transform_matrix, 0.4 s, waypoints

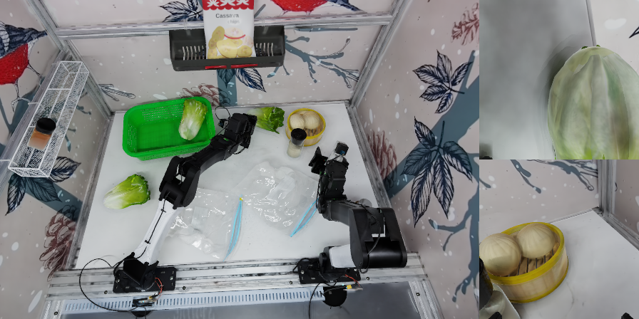R 383 -352 138, 95 -25 -21, -29 -94 -17, 75. L 589 -84 51, 73 -45 -51, 42 -28 86, 92. Camera -141 -18 969, 53 -1 -85, -4 -100 -2
right matrix: 0.155 -0.286 0.946 0.383 -0.223 -0.943 -0.249 -0.352 0.962 -0.172 -0.210 0.138; gripper: 0.075
left matrix: 0.532 0.422 0.734 0.589 0.847 -0.277 -0.454 -0.084 0.012 0.863 -0.505 0.051; gripper: 0.092

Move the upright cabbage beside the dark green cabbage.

right matrix: 0.366 -0.397 0.842 0.403 -0.413 -0.880 -0.235 -0.354 0.834 -0.261 -0.486 0.127; gripper: 0.059
left matrix: 0.592 0.302 0.747 0.566 0.788 -0.411 -0.458 -0.049 0.168 0.860 -0.481 0.117; gripper: 0.093
